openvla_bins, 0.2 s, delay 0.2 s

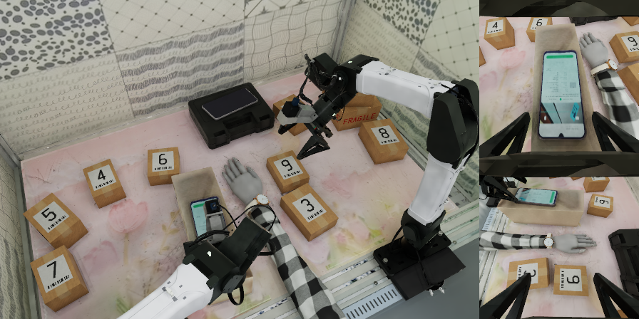R 132 -43 950, -64 68 36, -42 -70 57, 92. L -54 187 838, -20 -7 98, 97 -19 18, 92. Camera 909, 0 -62 -78

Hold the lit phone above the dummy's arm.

128 128 128 128 128 128 255 128 128 128 128 128 128 255
